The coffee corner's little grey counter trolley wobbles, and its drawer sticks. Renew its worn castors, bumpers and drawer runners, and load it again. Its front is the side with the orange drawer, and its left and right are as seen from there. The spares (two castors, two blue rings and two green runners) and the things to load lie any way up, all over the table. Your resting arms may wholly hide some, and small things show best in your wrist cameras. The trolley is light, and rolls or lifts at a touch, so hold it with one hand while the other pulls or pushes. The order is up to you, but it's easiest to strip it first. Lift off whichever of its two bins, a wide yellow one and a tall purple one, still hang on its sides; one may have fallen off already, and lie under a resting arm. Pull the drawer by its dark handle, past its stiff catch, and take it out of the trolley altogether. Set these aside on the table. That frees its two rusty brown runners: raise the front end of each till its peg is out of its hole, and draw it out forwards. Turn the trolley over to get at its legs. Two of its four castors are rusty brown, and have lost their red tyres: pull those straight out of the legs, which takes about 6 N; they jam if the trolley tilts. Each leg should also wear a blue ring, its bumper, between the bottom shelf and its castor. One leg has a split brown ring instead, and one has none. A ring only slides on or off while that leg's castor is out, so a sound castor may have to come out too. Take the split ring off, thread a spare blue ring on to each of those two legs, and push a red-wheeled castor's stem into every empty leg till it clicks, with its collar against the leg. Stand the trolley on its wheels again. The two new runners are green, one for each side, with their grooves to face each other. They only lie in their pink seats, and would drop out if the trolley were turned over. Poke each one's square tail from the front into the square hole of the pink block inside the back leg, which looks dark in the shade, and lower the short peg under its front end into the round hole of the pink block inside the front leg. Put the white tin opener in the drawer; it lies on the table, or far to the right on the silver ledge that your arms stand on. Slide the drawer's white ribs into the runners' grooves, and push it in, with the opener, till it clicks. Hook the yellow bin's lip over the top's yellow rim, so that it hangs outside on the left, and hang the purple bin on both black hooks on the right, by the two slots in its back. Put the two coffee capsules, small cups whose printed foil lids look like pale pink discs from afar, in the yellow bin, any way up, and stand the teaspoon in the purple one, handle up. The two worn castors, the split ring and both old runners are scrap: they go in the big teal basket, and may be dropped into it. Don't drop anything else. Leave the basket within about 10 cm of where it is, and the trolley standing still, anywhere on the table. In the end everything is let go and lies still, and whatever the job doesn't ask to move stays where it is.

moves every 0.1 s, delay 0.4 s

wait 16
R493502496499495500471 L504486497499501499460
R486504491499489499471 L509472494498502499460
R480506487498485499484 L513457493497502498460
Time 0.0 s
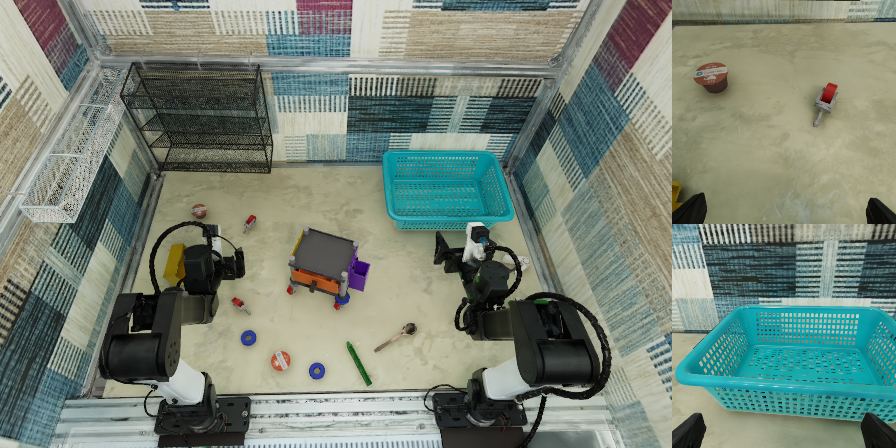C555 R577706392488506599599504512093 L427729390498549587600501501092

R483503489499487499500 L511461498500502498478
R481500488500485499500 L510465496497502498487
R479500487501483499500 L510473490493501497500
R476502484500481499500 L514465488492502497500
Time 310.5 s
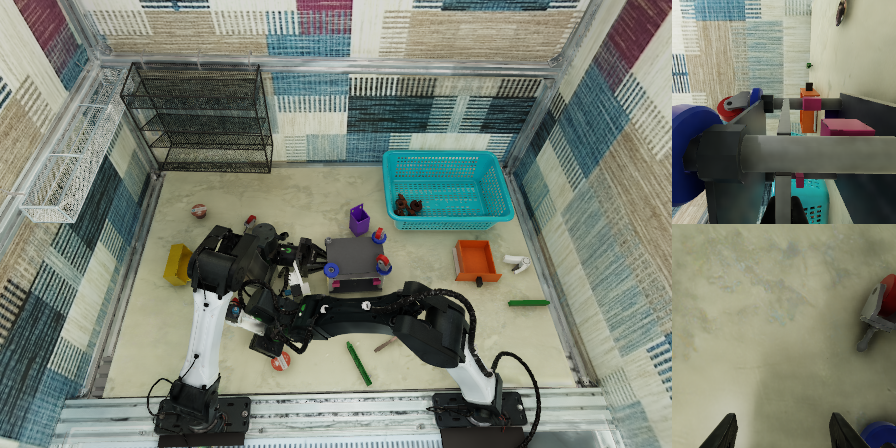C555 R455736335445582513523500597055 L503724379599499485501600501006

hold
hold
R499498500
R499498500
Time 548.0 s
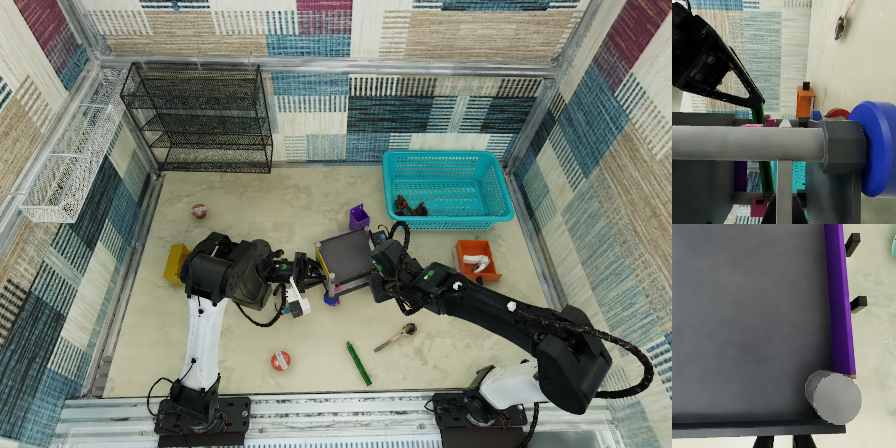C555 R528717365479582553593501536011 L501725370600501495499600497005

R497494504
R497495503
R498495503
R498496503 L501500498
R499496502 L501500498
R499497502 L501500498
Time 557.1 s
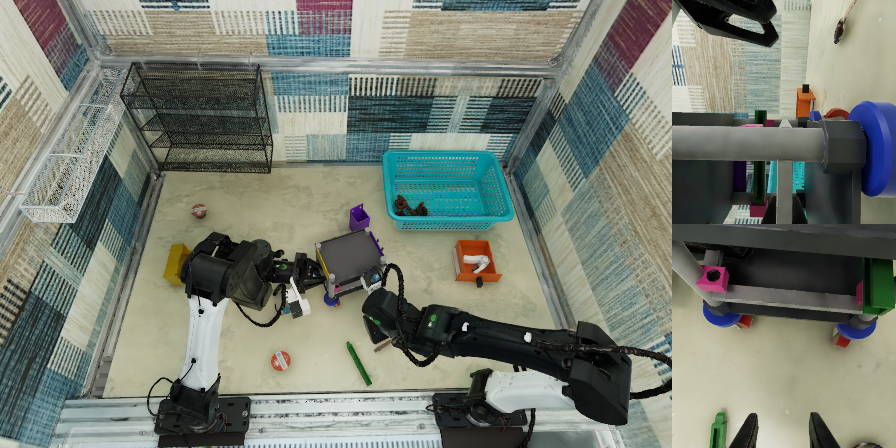C555 R523724342472580553589501546031 L501725369600501494499600497005

R499508483495506496500
R500506487496506496500
R500505489496505496500
R499506487496504496500
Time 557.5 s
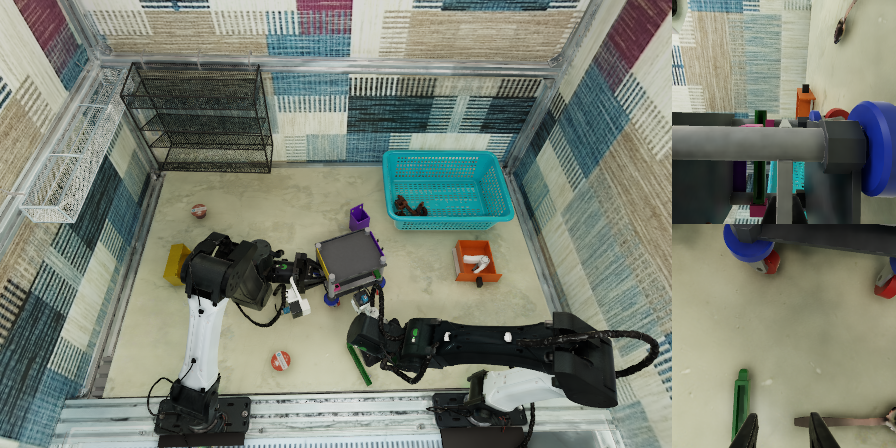C555 R520730331476586545588500548031 L501725369600501494499600497005

R500507489497503496500
R501506490497503496500
R501505491497503497500
R500504492497503497500
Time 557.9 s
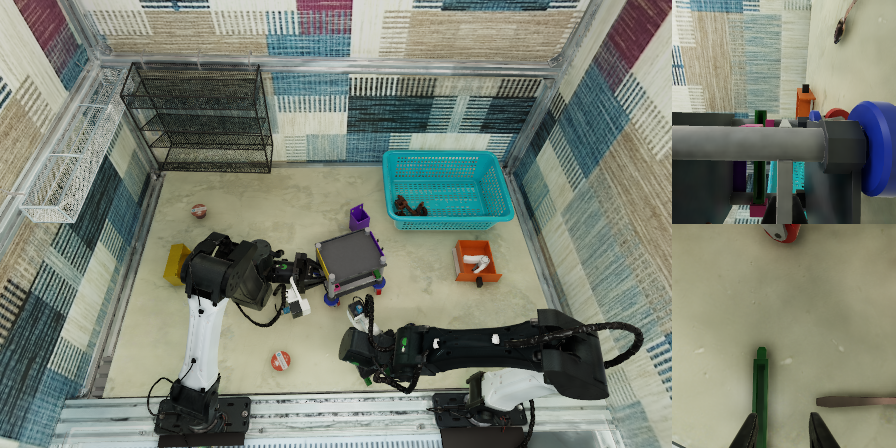C555 R518731326479588542589500546031 L501725369600501494499600497005

R500504492497503497500
R500505491496502496500
R501504493497502496500
R503503495497502497500
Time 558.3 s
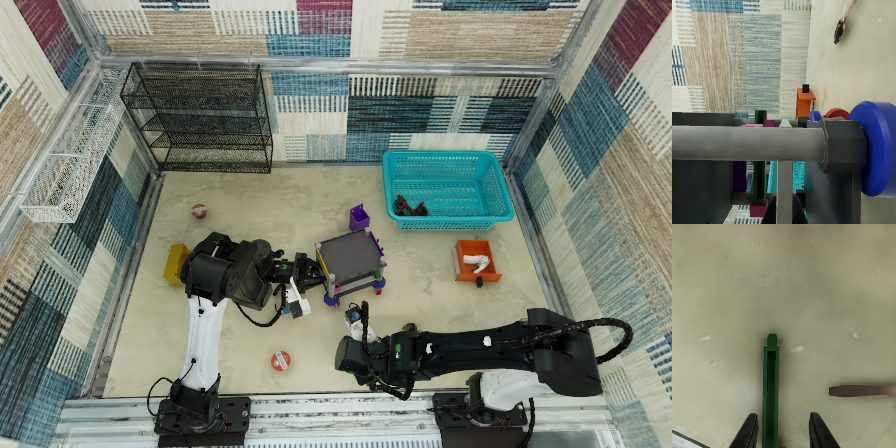C555 R517733323480589541589499546031 L501725369600501494499600497005

R504502497498502497500
R504501498498502497500
R504501499498502497500
R504501499498502497500
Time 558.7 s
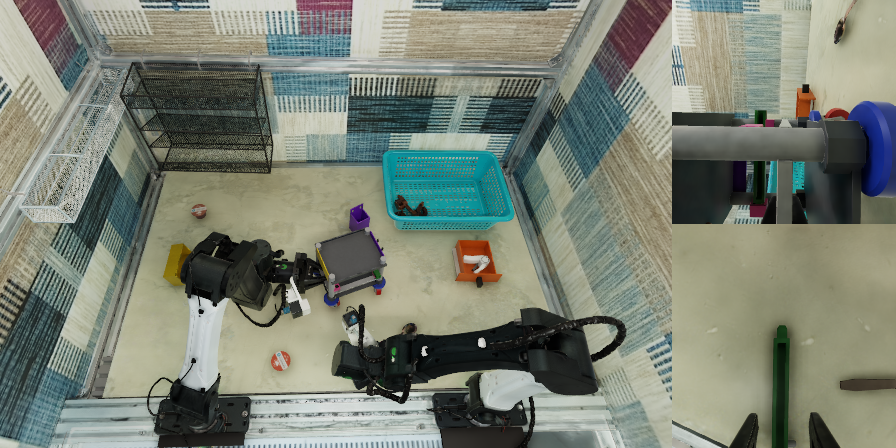C555 R517734321480590539589499546031 L501725369600501494499600497005

R503501499499502497500
R503502500
R502501500
hold
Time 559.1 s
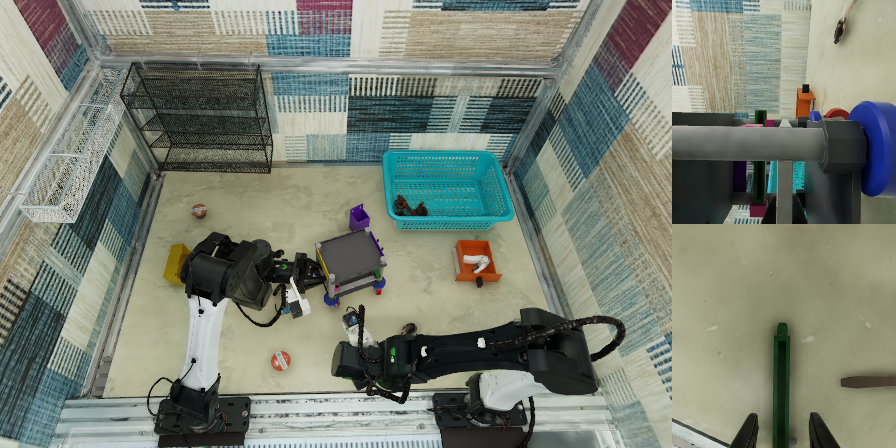C555 R517734321481590538589499545031 L501725369600501494499600497005

hold
hold
hold
hold
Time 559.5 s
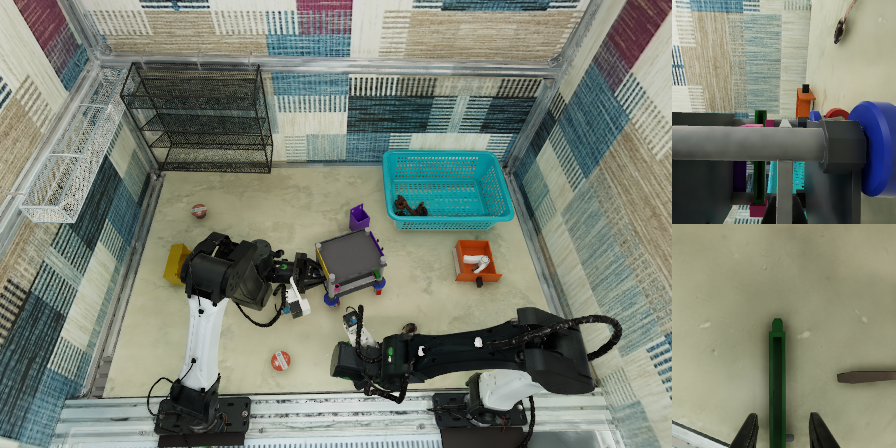C555 R518734321484591538590497544031 L501725369600501494499600497005

R499503502494500498500
R498506504487500495500
R497508505482500492500
R498510504480499490500
R500511499479496490500
R502511496478496490500
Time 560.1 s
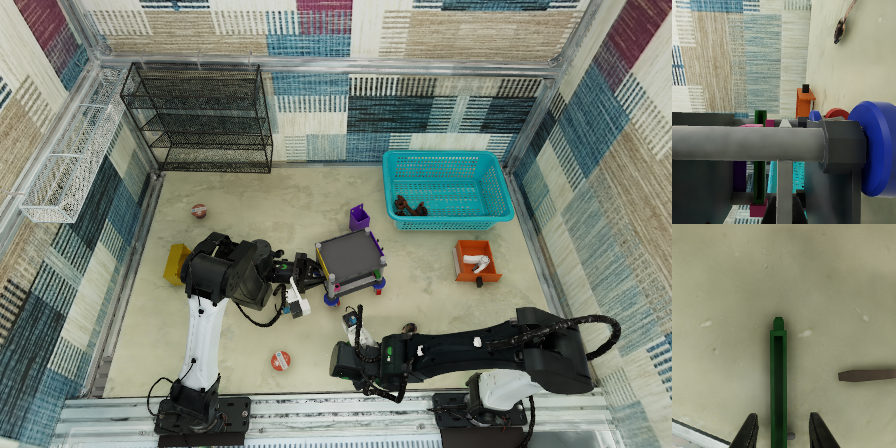C555 R517735321486593534590498543031 L501725369600501494499600497005

R504510495479496490500
R505508495480496491500
R506509494485496494500
R508510493490496496500
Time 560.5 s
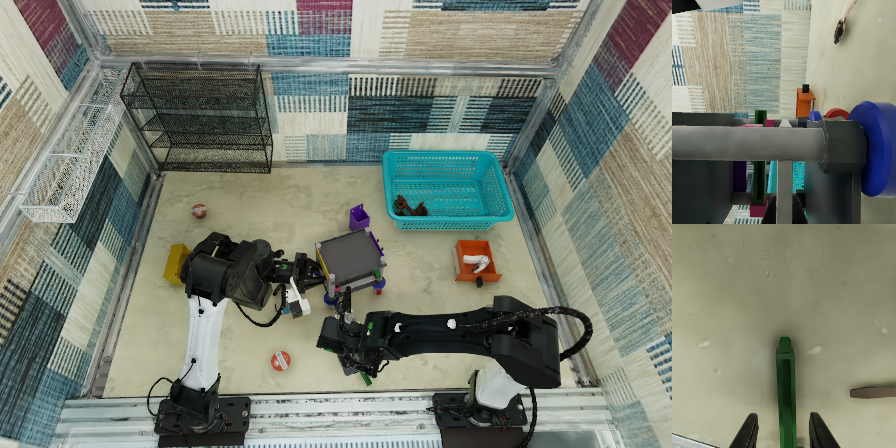C555 R514737324494598517591498541031 L501725369600501494499600497005

R508511493494497497500
R508512495496498497500
R508513496497498498500
R507515497497498498500
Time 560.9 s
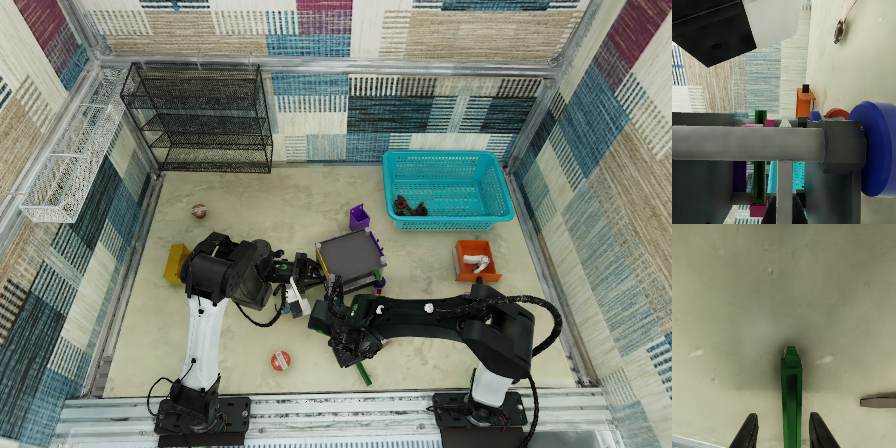C555 R513739325500600504591499542031 L501725369600501494499600497005

R508513496497498498500
R508511496497498498500
R508509497497499498500
R508508497498499498500
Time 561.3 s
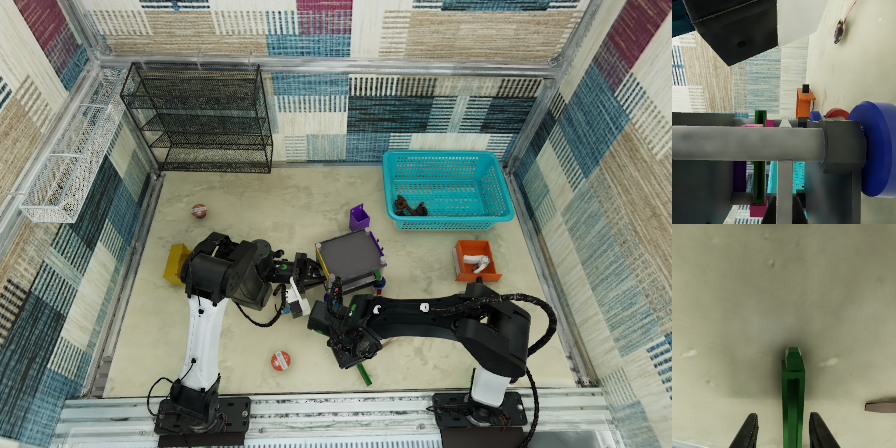C555 R513741324500600502590499543031 L501725369600501494499600497005

R508507497498499498500
R509507497498499498500
R508506497
R505503499
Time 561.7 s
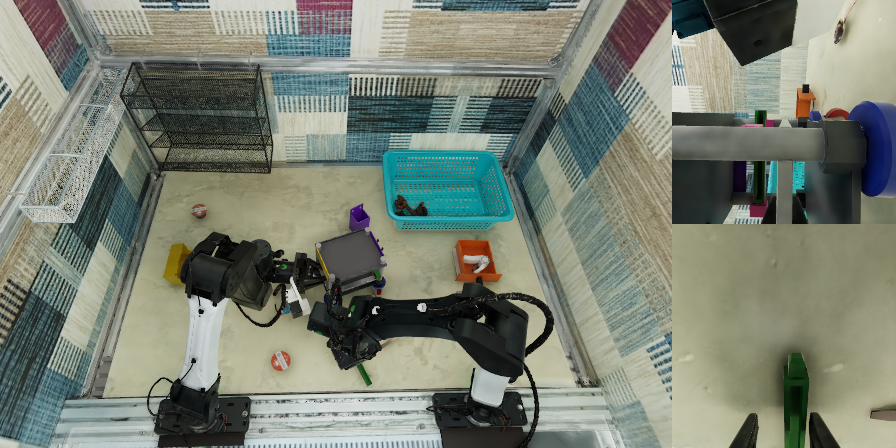C555 R513742324500600502590499543031 L501725369600501494499600497005

R502501500
hold
hold
hold
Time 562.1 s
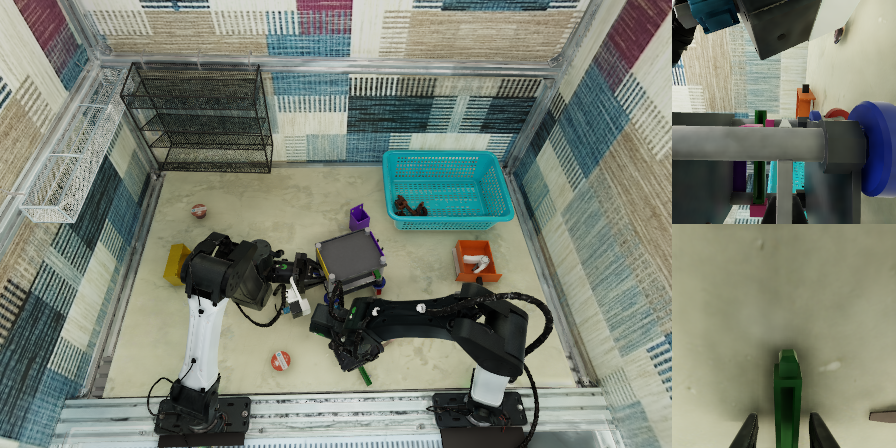C555 R515744323502600501590498544031 L501725369600501494499600497005

R500500500500500500469
R500500500500500500469
R500500500500500500488
R500500500500500500489
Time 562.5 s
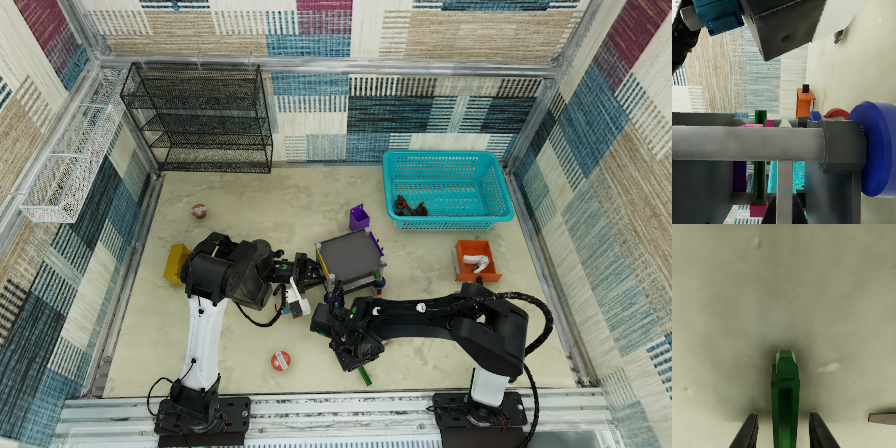C555 R515744323502600500590498544031 L501725369600501494499600497005

R500500500500500500489
R500500500500500500489
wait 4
R500493500
R500486499
R500479499
R499473499
R496474500
R495478501
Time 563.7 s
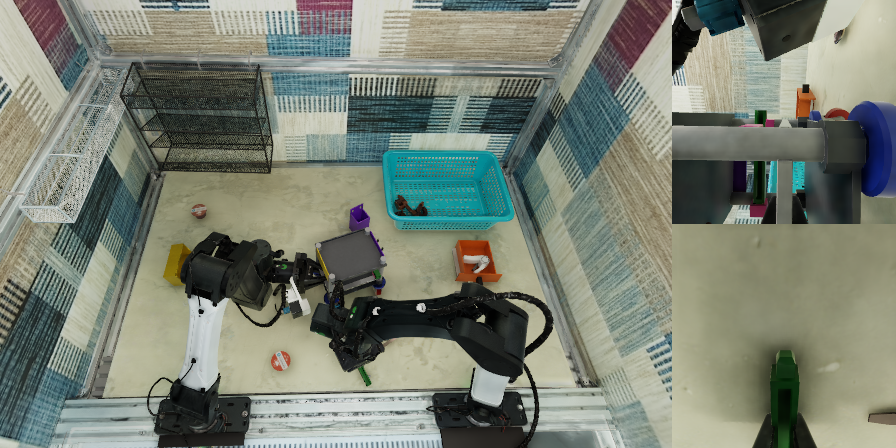C555 R515744323502600500590498544012 L501725369600501494499600497005

R497484501
R497486500
R496487501
R495487501501500503490
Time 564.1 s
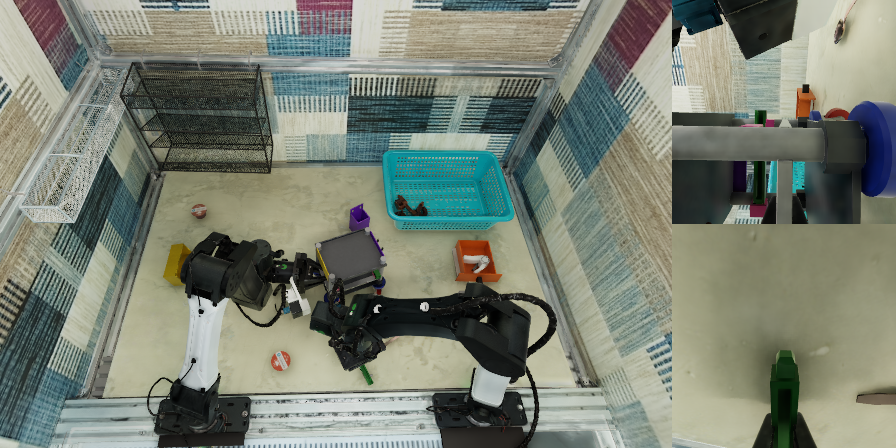C555 R516740323504600500590497544012 L501725369600501494499600497005

R495488501501500503490
R496492501
R498497500
hold
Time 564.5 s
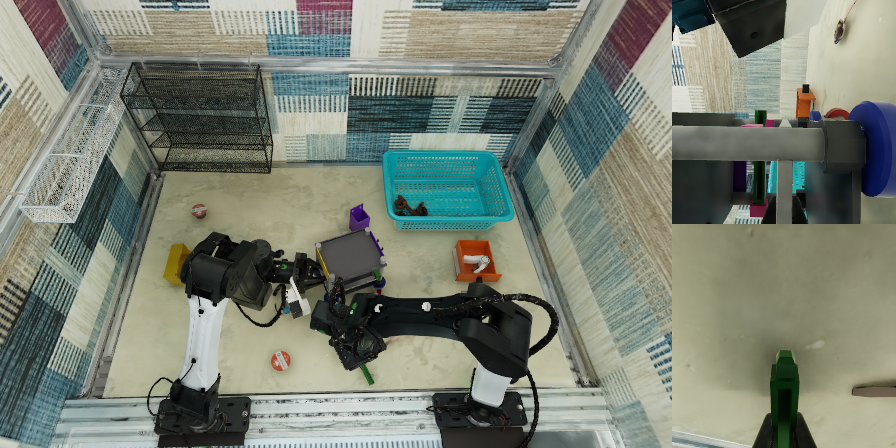C555 R516739323504600499590497544012 L501725369600501494499600497005

hold
hold
L500500500500500500516
L500500500500500500516
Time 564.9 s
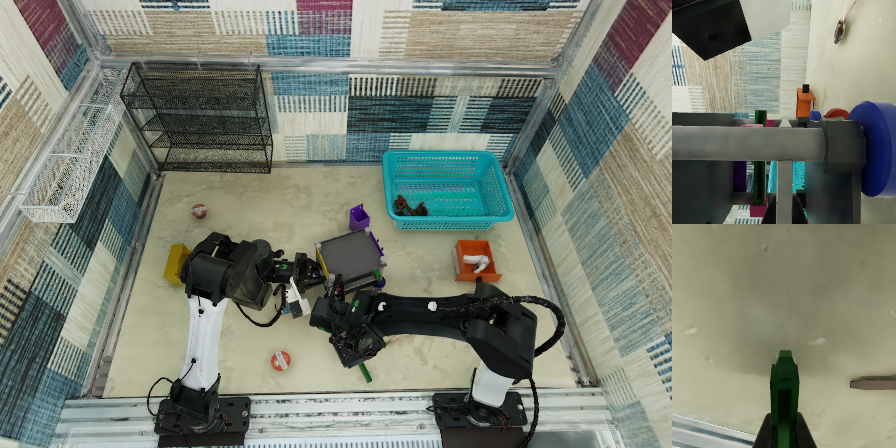C555 R515737323502600500590498544012 L501725369600501494499600497005

L500500500500500500513
hold
L500502500
L500502500
L500502500
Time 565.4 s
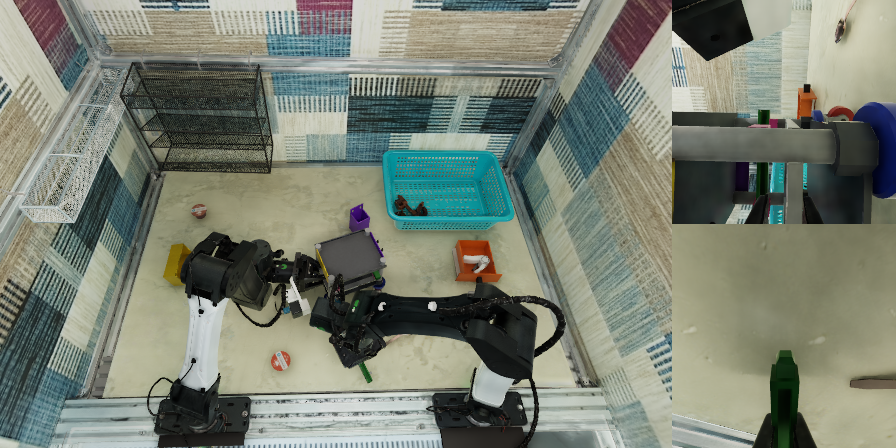C555 R515737323502600500590498544011 L501724369600500494500600499020

L500502500
L500502500
L500502500
hold
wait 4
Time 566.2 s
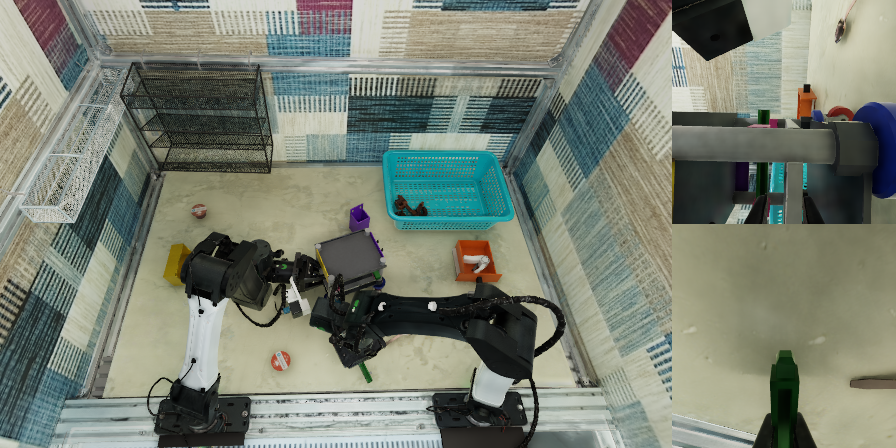C555 R515737323502600500590498544011 L501725369600501494499600498020

L500502500
L500504500
L496504497499499500500
L492504494498498501500
L489504490496497501500
L486502489496497501500
L485500490496496501500
L485498491496496501500
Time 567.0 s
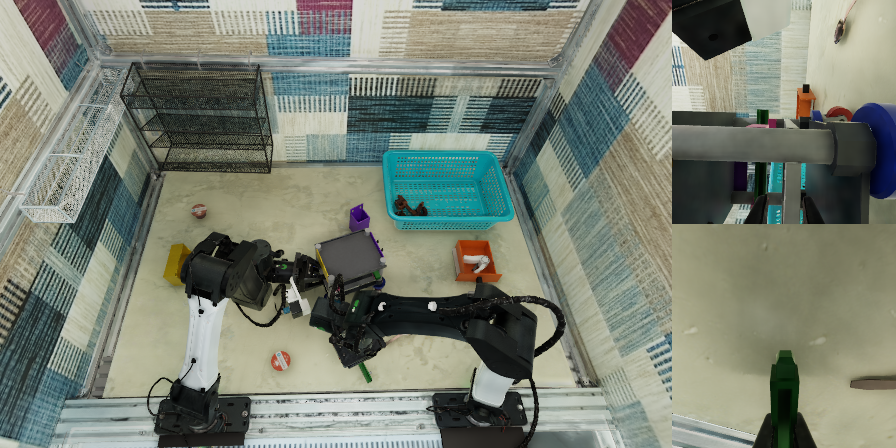C555 R515737323502600500590498544011 L501725369600501494499600496020

L487496492497497500500
L490496494498497500500
L491497495498497500500
L491496494498497500500
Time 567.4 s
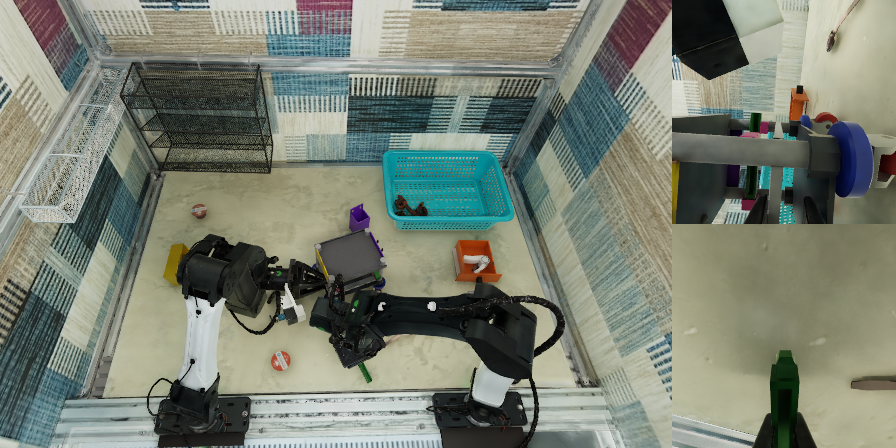C555 R515737323502600500590498544011 L497727365600503497497600491020

L491495494498497500500
L491495495498497500500
L494495497
L496496499
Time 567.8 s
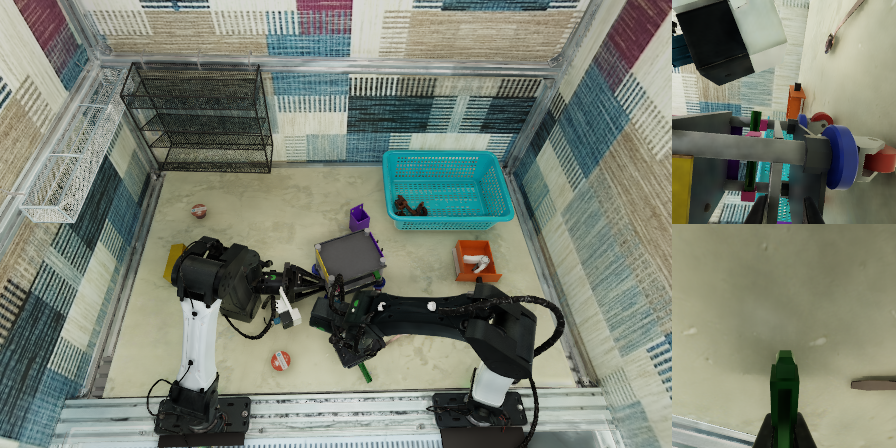C555 R515737323502600500590498544011 L494727363600503500497599488020

L497497499
L498497499
L498497499
L499497500
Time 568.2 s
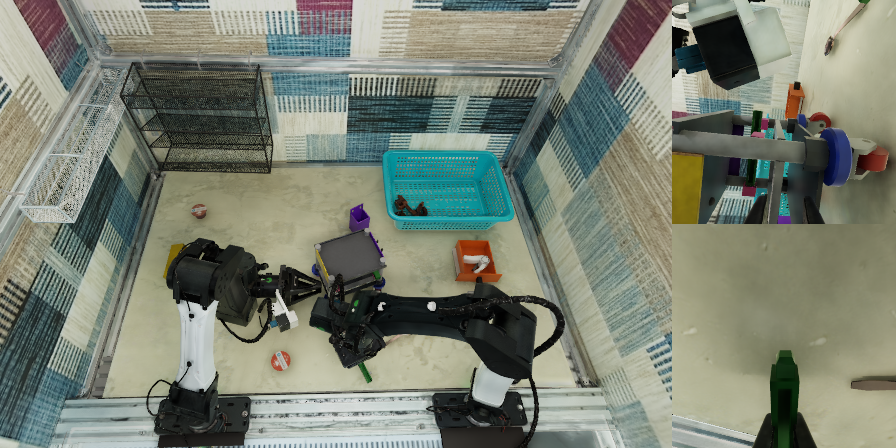C555 R515737323502600500590498544011 L493726362600504501497599487020

L499498500
hold
hold
hold
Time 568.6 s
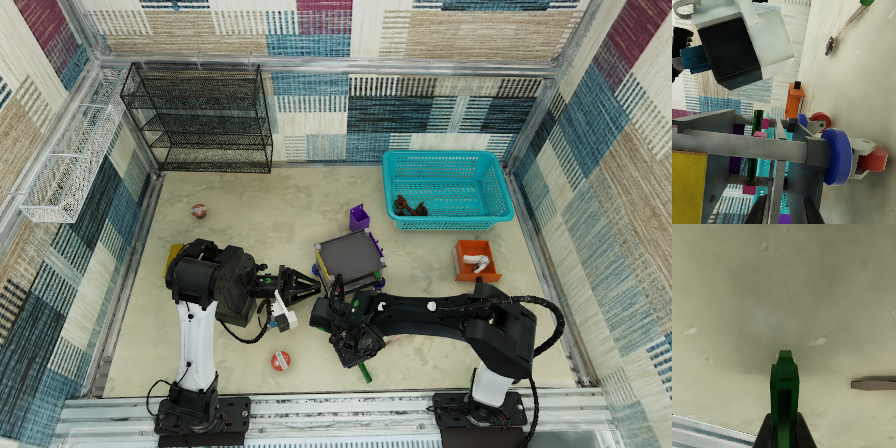C555 R515737323502600500590498544011 L492726362600503502497599486020

hold
R506486501503502504490
R512472501506505508490
R515465501508506510490
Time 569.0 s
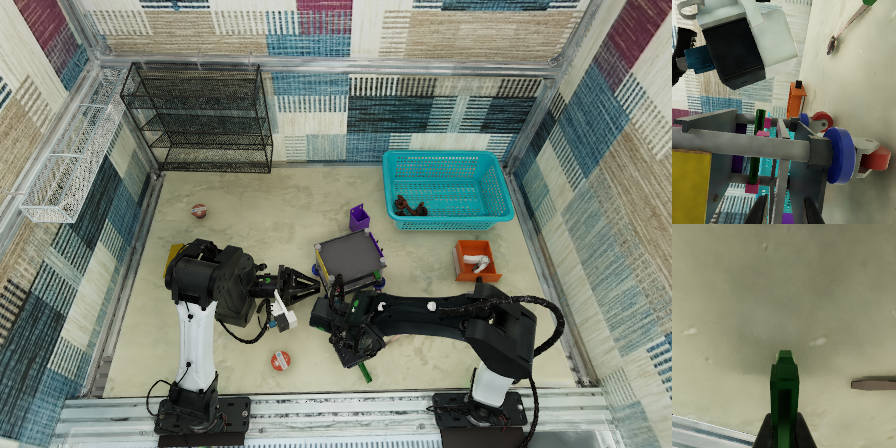C555 R515737323502600500590498544011 L492726362600503502497599486020

R521459504508509512490
R526462507507511511490
R528472508505511508490
R531477514501514508490 L493498493503495505514
R532482519497516509490 L486496485506489510514
R531486522492517511490 L483495478508485514508
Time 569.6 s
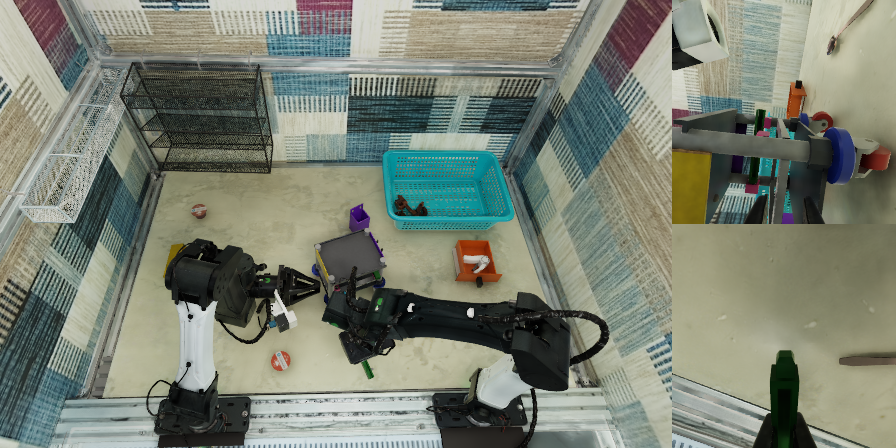C555 R517724323486599507591510539012 L492726362600503502497599486020

R528488520489516513490 L485500478508483516500
R524492518487513513490 L499504478503482518500
R521495516486512514490 L511504477500482520500
R518496514487510514490 L523500479499484521500
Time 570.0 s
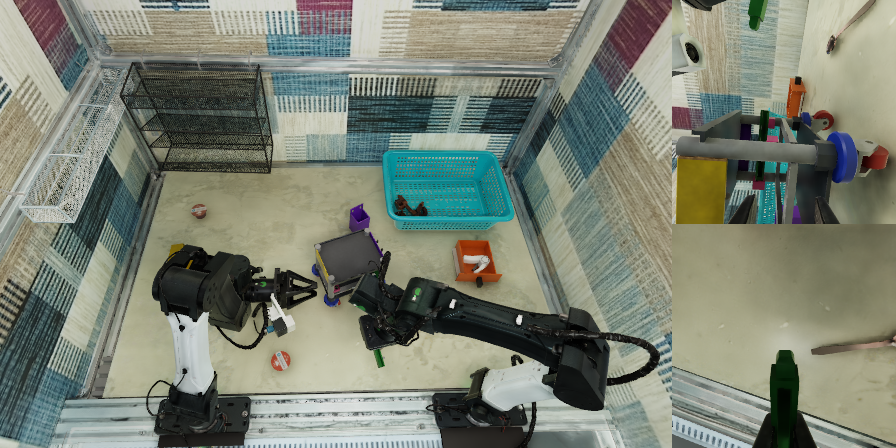C555 R525716331477597511595520522011 L489720357599508511493599493034

R514496512488508514490 L525501484497483522500
R510497508491505512490 L519511492493483522500
R509498510491506512490 L519511496494483523500
R510498513490508513490 L521504498497483524500
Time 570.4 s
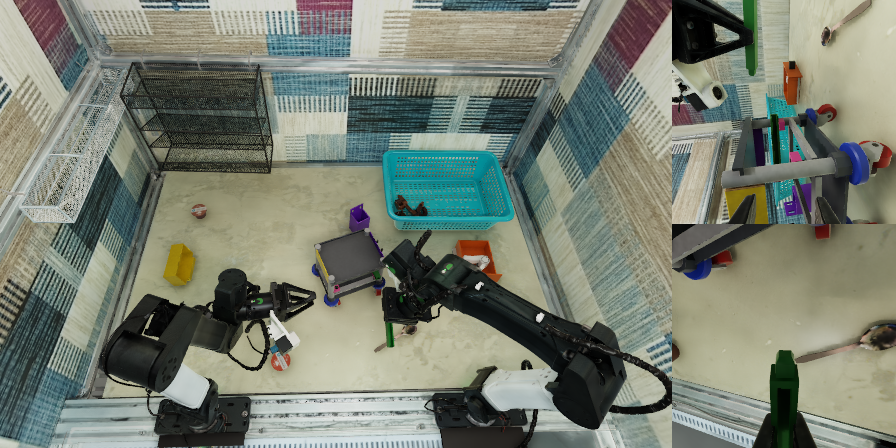C555 R533713340467594505594533499011 L492713347595519525480598502034

R508498512492507511490 L518499499499485520500
R508496514493507512490 L519494500502487520500
R507494516494508513490 L521493501503487520500
R507493517495508512490 L523491499504490519500
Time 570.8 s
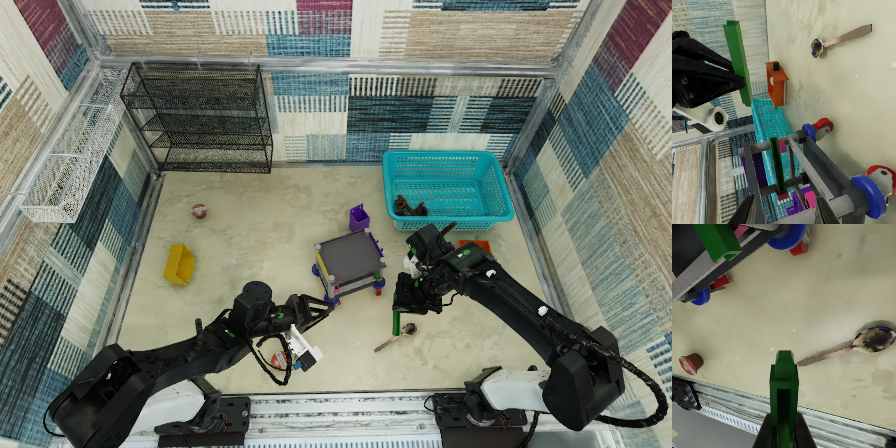C555 R538713345457590500589542484011 L501713340587537533462592498034

R507493518496509512490 L528491501503494515500
R506492518497509512490 L529494505503496513500
R507492519497509512490 L533494506502499510500
R504492515499507510490 L527494503502501507500
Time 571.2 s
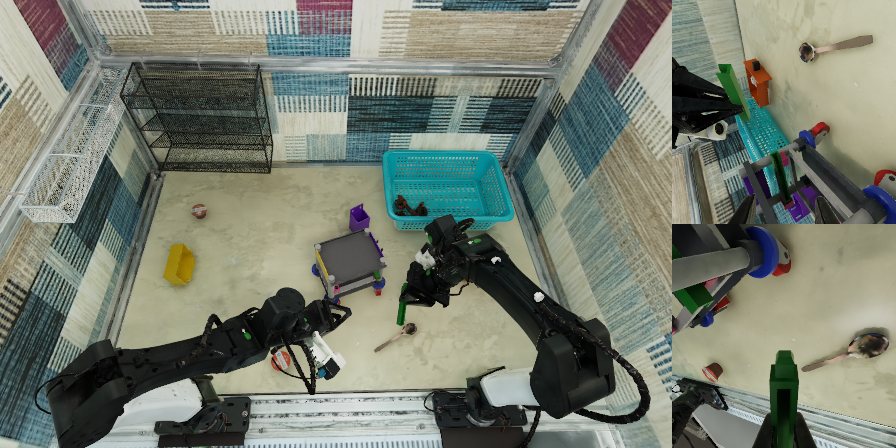C555 R542714350450587498583547469011 L511708337577550540446584499034

R500492509501503508490 L525492503501503503500
R497493504502501506490 L524493504500504501500
R497493503502500505490 L526493504500505501500
R498494503502500504490 L525493504501505500500
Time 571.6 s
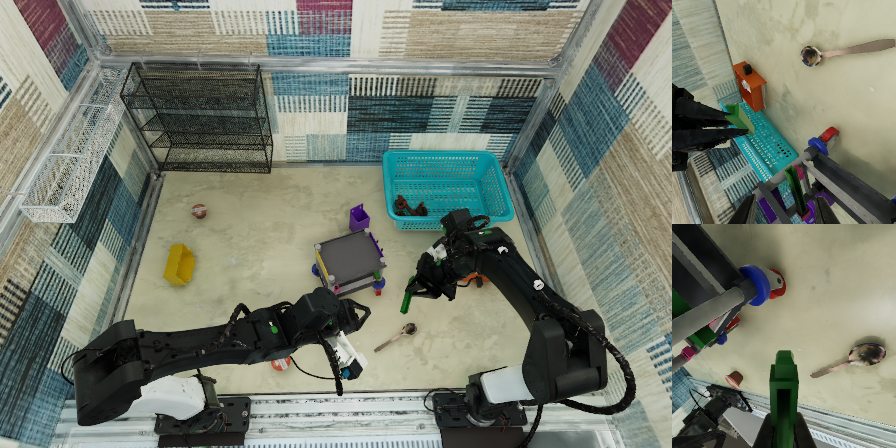C555 R545714355444583500575551458011 L519707338571557542437578499034

R498494503502500504490 L523493501501506499500
R499495503502500503490 L520493500501506499500
R499496502 L520493500501506499500
R499497502 L520492500501506499500
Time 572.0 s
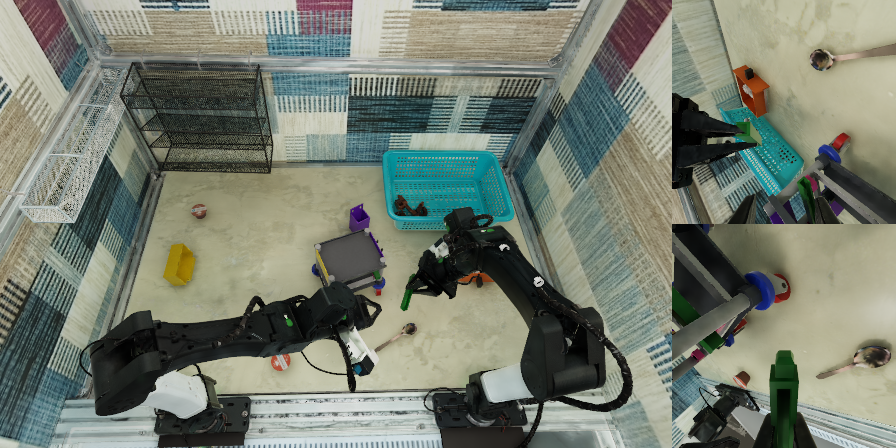C555 R545713356442581500574553458011 L524706339570559541436577499034

R500498501 L520492500500506499500
L519494500500506499500
L516495499500505499500
L513496499501504499500
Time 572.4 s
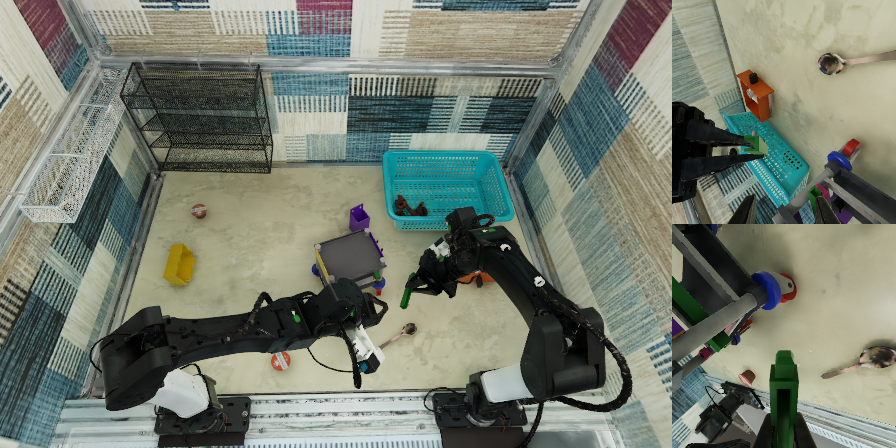C555 R544712356440580501572555457011 L527705340571559539436577501034

L511496499501503499500
L511495500501503499500
L510495500501503499500
L510496500501503499500
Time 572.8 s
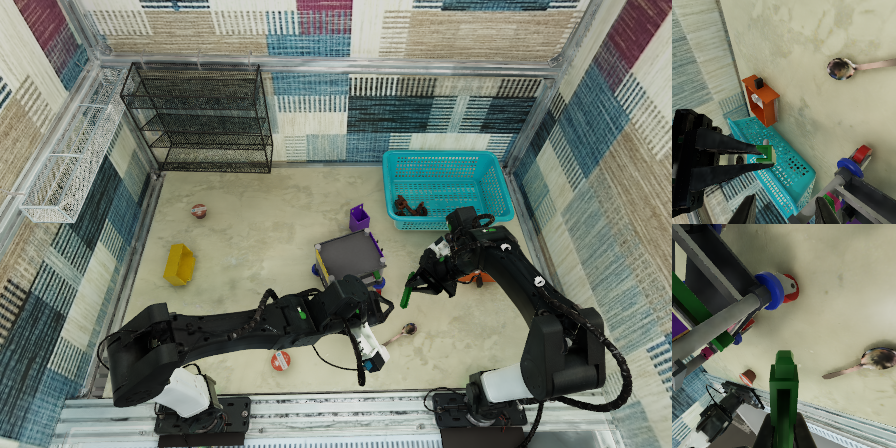C555 R544712357439579501572555458011 L529705340572559537436577501034

L509496499501503499500
L506497499
L504497500
L502498500
hold
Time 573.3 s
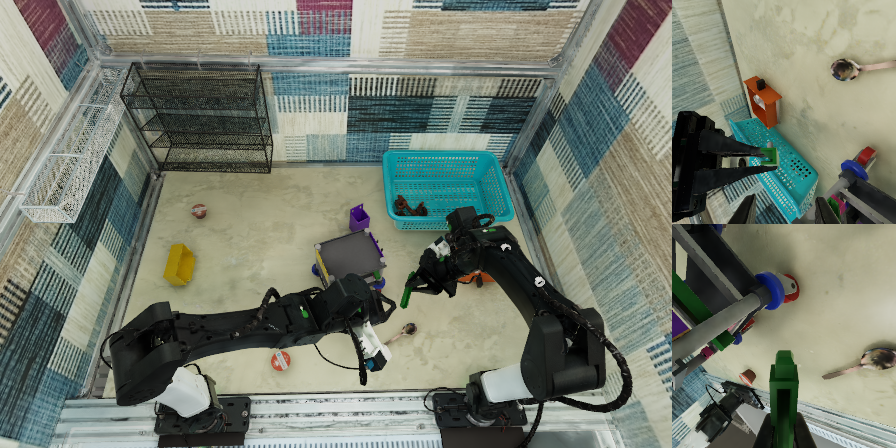C555 R544712357439579501572556458012 L531704340572559536436577502034

hold
hold
L506501505501500499500
L511502508501501499500
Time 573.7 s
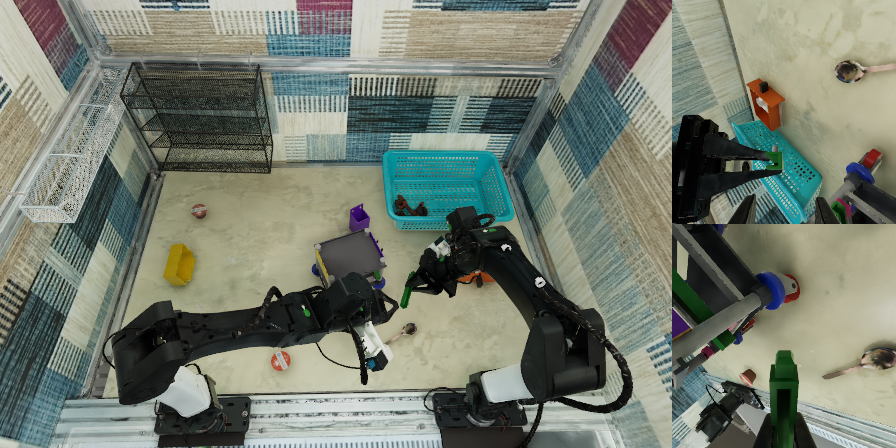C555 R544712357439579501572556459011 L532704340573559536436577503034

L514502509
L513499509502502498500
L509497508502501497500
L508497507502501497500
L508499506
L509500506
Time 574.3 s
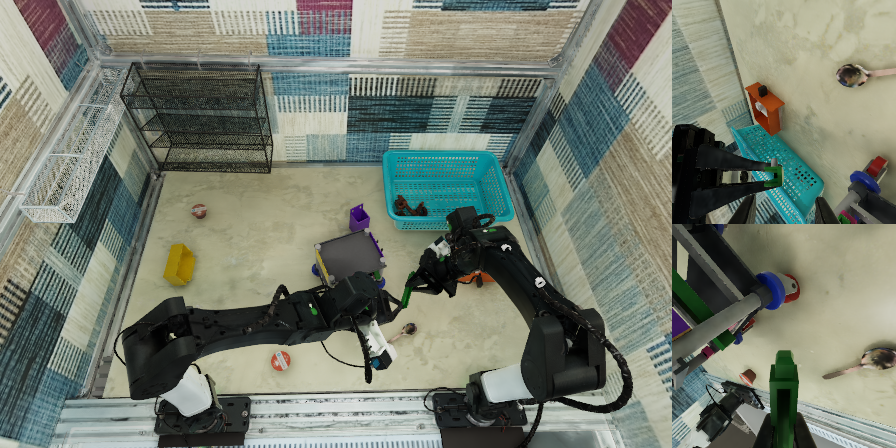C555 R544712357439579501572556459011 L535706341573559534436576505034

L509500507
L506499506
L504497505
L501496503
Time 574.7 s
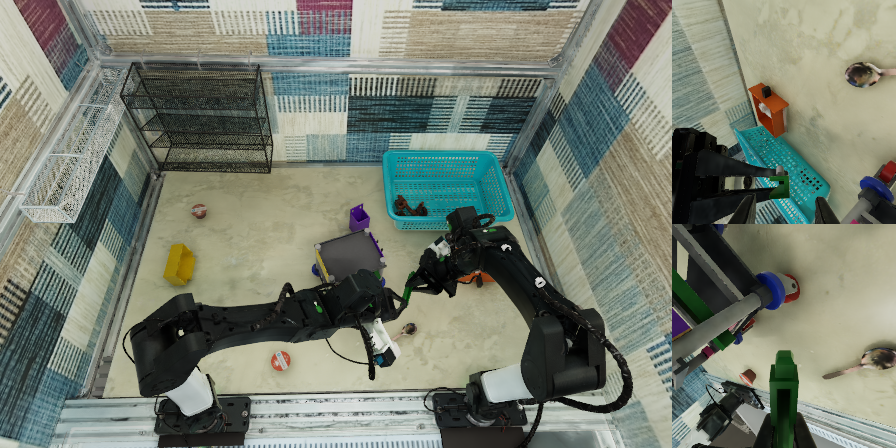C555 R544712357439579501572556459011 L538707343574558534437577506034

L501496503
L501497503
L501497503
L501497502
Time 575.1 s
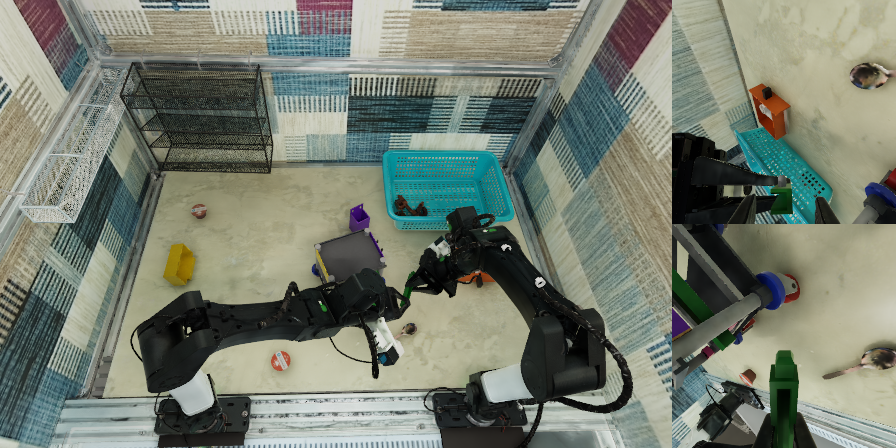C555 R544712357439579501572556459011 L539707343574558534437577506034

L500499501
hold
hold
hold
L499501500499500500467
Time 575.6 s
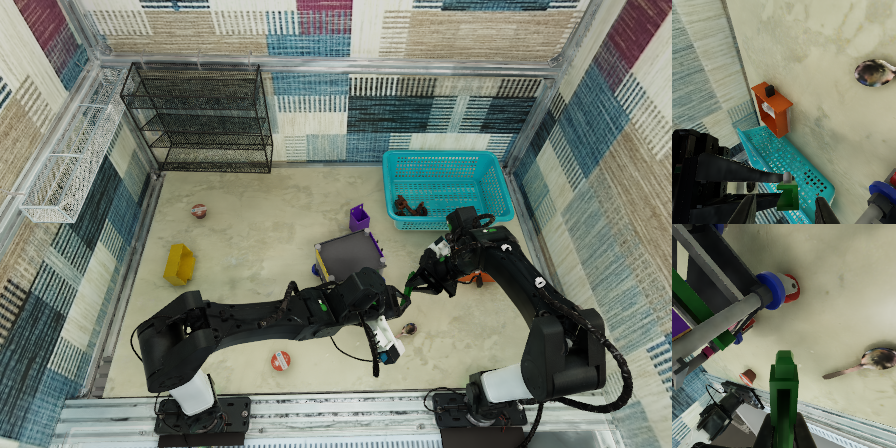C555 R544712357439579501572556459011 L539707344575557535438578507034

L499501500499500500467
L499501500500500500486
L501499500500500499490
L501499500500500499490
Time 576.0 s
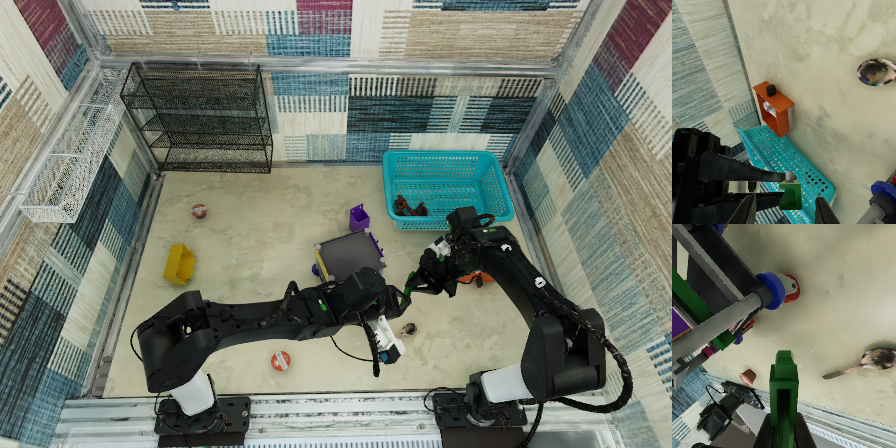C555 R544712357439579501572556459012 L539707344575557535438578506015

L500499500500500499490
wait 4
L500499500500500499520
L500499500500500500520
L500500499500500500517
L498504499
L497505499
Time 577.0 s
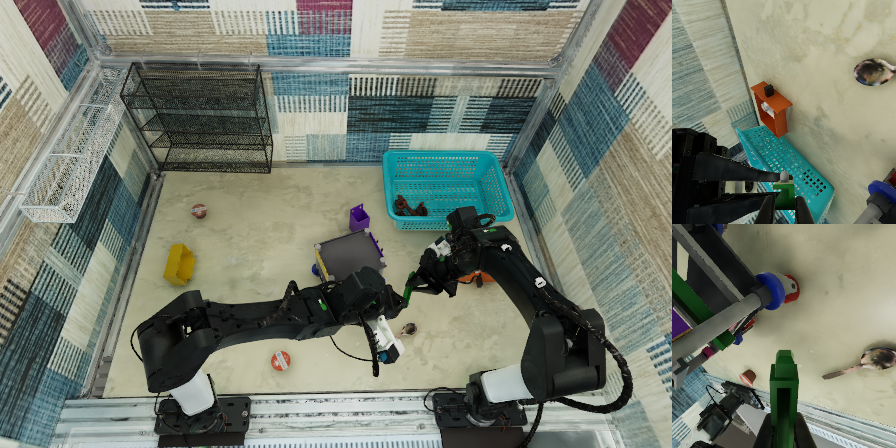C555 R544712357439579501572556458012 L539707344575557534438578506013

L497505498
L497505499
L497505499
L497505499
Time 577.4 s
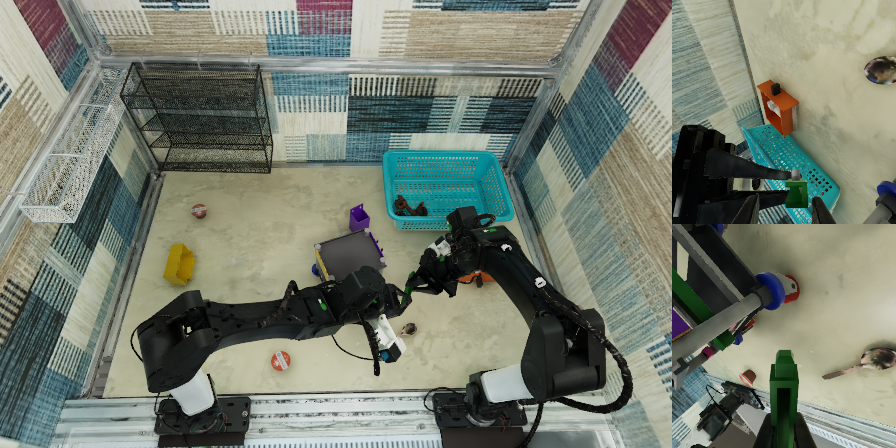C555 R544712357439579501572556458012 L540705345576555535439579507030

L498504499
L498503499
hold
hold
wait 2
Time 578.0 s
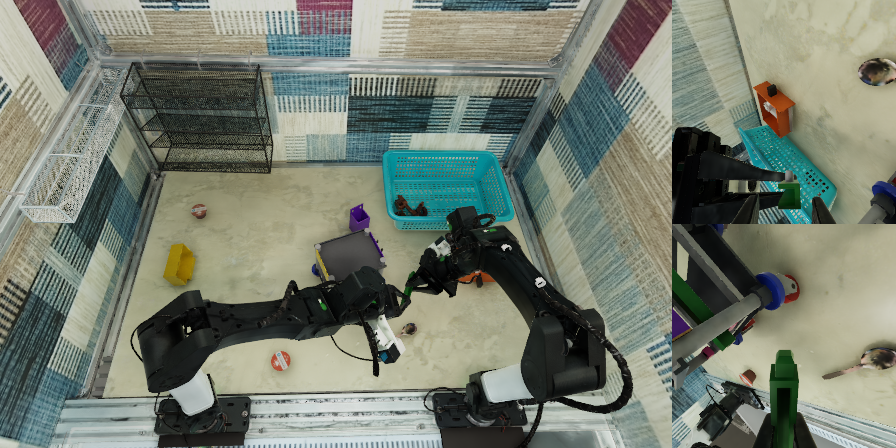C555 R544712357439579501572556458012 L539707344575557534438578506030

L502501498500499500500
L503502496500498500500
L503502497
L504503495500497500500
L504504496500496500500
L504504497500496500500
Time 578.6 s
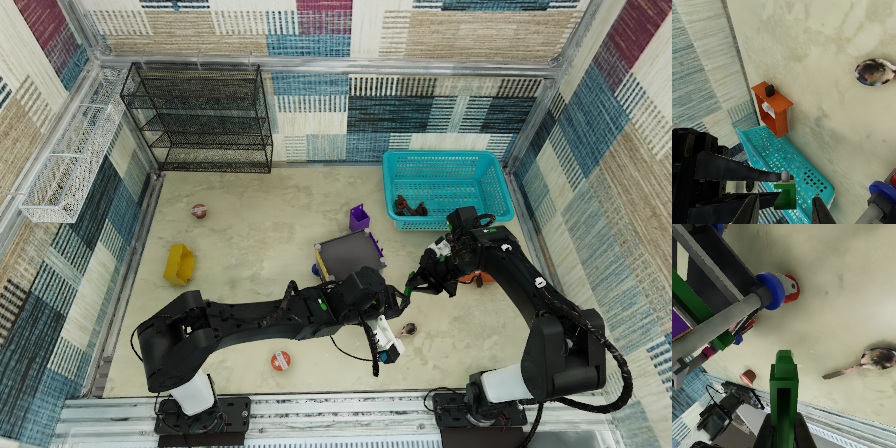C555 R544712357439579501572556458012 L539707344574557535438578506030

L503504499
L502504501
L502504501
L502504501
